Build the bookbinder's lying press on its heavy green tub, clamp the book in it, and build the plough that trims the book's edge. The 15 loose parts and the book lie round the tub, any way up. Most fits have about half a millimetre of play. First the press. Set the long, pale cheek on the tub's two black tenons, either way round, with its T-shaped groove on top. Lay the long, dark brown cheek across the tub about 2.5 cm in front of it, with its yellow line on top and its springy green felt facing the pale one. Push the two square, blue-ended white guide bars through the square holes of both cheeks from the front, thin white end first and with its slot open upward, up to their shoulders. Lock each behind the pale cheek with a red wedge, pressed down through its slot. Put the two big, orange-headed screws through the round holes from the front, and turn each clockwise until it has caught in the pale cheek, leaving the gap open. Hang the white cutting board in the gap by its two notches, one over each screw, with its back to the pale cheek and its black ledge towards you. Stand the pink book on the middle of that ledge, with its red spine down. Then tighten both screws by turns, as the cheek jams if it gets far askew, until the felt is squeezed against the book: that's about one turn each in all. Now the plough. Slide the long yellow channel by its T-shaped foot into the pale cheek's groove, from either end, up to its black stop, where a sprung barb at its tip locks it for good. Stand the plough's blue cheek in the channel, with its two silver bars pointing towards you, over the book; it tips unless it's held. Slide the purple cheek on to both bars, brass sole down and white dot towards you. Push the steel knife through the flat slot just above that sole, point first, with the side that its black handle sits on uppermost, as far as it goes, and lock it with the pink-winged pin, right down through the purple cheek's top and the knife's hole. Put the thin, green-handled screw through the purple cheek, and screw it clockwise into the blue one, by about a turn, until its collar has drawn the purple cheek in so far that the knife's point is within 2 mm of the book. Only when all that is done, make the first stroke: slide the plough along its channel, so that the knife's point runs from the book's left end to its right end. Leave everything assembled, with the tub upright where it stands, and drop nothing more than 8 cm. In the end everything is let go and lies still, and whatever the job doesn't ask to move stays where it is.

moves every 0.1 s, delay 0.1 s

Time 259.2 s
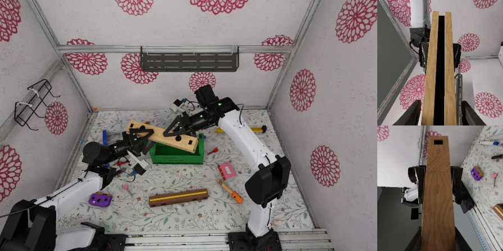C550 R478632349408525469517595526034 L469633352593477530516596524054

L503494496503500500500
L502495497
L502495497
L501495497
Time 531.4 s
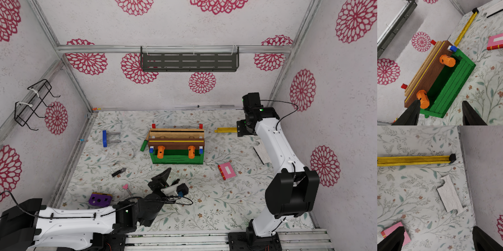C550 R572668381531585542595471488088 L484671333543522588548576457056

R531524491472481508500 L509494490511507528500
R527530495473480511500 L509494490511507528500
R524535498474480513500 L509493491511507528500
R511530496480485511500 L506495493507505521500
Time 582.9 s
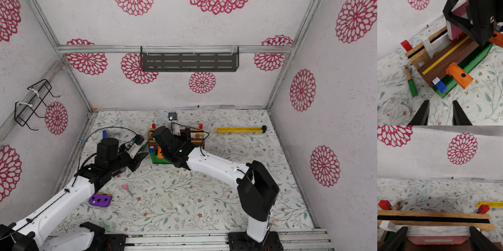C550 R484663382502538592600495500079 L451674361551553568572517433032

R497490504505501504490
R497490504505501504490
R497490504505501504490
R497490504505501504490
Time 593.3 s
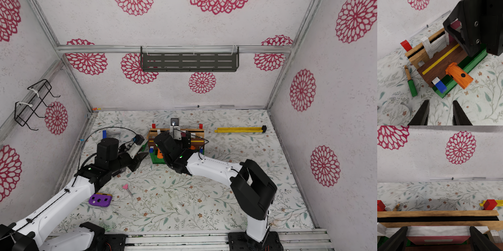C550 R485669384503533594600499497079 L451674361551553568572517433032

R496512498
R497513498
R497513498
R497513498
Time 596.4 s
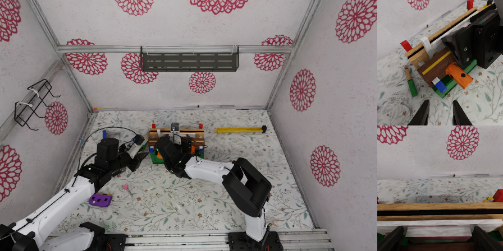C550 R484677384503532595600500497090 L451674361551553568572517433032

hold
hold
R503495486500501499500 L501500499500495497512
R506490473500503499500 L501499497499490494512
R507486463501503498500 L502502493499485491506
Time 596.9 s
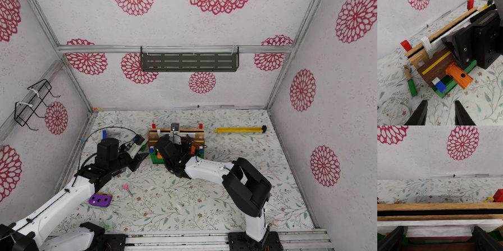C550 R484677383503532595600500497090 L451674361551553568573516433040

R506481457503501497500 L502503489500482489500
R510484456507500495460 L501502490501479486500
R514488456510500493460 L499500493502477484500
R515492467510501494472 L496497499502479486500
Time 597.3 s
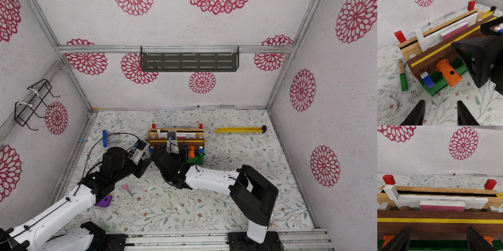C550 R483675370501531595600495501063 L455677355547551572581508442043

R516494470511500493493 L495495502503479485500
R519496470513500492500 L495493503504479483500
R520495473512500492500 L496494501504482485500
R519498474513500490500 L496496502503482484500
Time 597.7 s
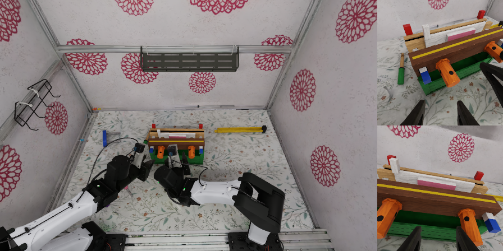C550 R487680359500524597598482504046 L456679354541546579589498455043

R520500477513501489500 L497497503503481483500
R520500481512501491500 L497499503503484485500
R519499482512500489500 L497500503503483483500
R520500484512499488500 L497498503503482481500
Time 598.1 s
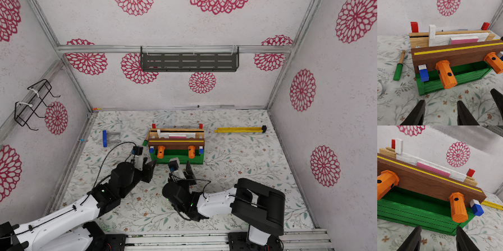C550 R492684352499514599594467506046 L457679353537540584593486466043

R521503493512499485500 L499496502504481477500
R522501504512500485500 L498494502504481475500
R518492517510502491500 L497493502504481474500
R516486526508504497500 L497492502505481473500
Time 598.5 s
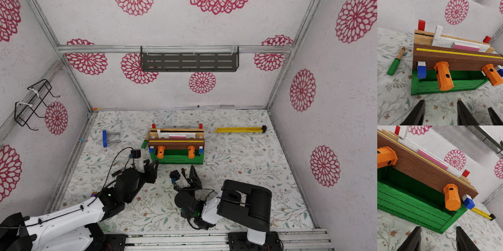C550 R497690350499506600586448504046 L460680353532532589593469478043

R510484519506502501500 L497493502505482473500
R503488509504499502500 L496494501504482472500
R497491502503498502500 L495493501504483472500
R497494500502498502500 L496493501505483471500
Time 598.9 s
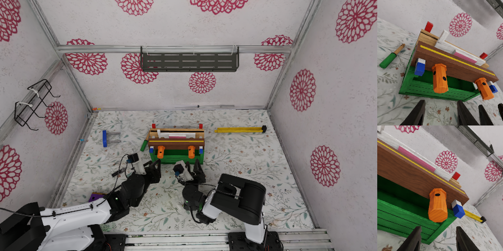C550 R502687356504501600584446497046 L462680352526523594585449489043

R498496500 L496496500505484471500
R498496500 L495498499504484471500
R499497500 L494497499504485471500
R499498500 L494496499504485470500
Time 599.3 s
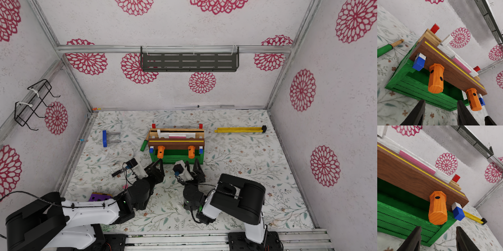C550 R501686356503500600585447498046 L464680352520515597571430496043

L497496500505486470500
L499495501505487469500
L500496502505488468500
L500495503505489467500
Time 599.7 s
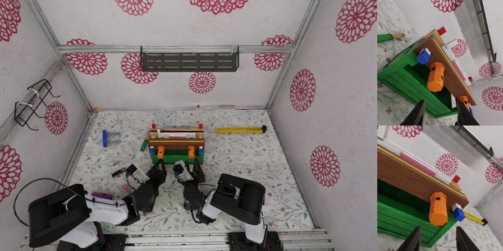C550 R501686356502500600585447498046 L465682352513509599552414501043

L501498504505491469500
L501500504504492472500
L501500503504494477500
L498499503503495483500
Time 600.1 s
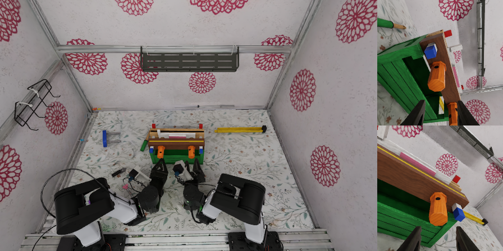C550 R501686356502500600585447498046 L467684354508503600528404500043

L494500503502495489500
L492502504501495493500
L492504506500495496500
L492506506500496498500
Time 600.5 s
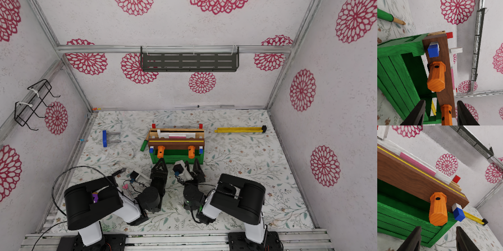C550 R501686356502500600585447498046 L467684354506500600517402499043

L492505505500496499500
L494504503500497500500
L496503501
L496503501
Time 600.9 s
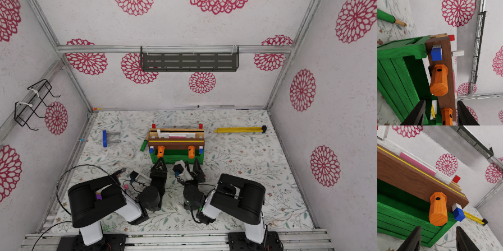C550 R501686356502500600585447498046 L467685355504499600516401499043

L496503501
L496503501
L496503501
L496503501
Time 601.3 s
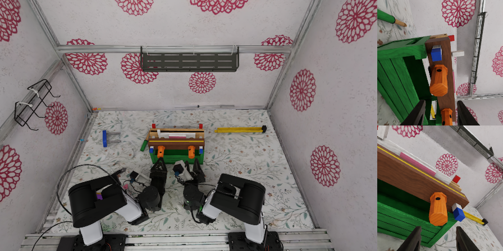C550 R501686356502500600585447498046 L466685356504499600516401499043

L497502501
hold
hold
hold
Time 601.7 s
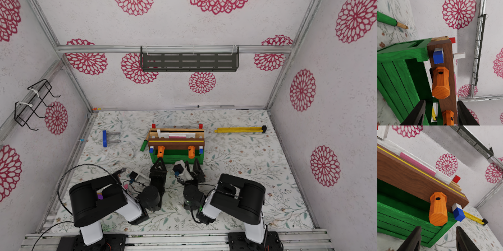C550 R501686356502500600585447498046 L465685356502499600516401499043

hold
R499502508499499497500 L501503508499501500500
R498503515498498495500 L502505515498501501500
R496504517498498494500 L504506517498502501500
R497503517499499495500 L507506516498503501500
R496502514499499495500 L508506513498504501500
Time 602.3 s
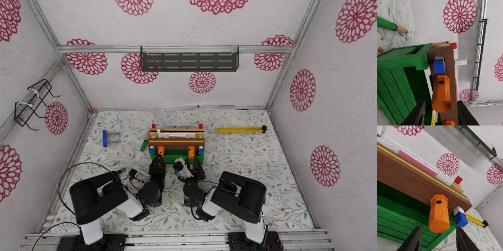C550 R501686360501501600584446499046 L464685360499500600516401500043

R497504513499499495500 L507504511498504500500
R498506512499499495500 L506504509498504500500
R499506511499500495500 L506504509499503500500
R498507509499500495500 L506503507499503500500
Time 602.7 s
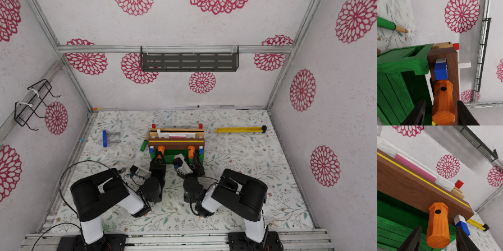C550 R500685363501500600583445499046 L464686364499501600515401501043

R498505508500500497500 L506500506500503499500
R499504507500500498500 L505497504501503497500
R500504506 L505497503501503497500
R499504504 L505497502501503498500
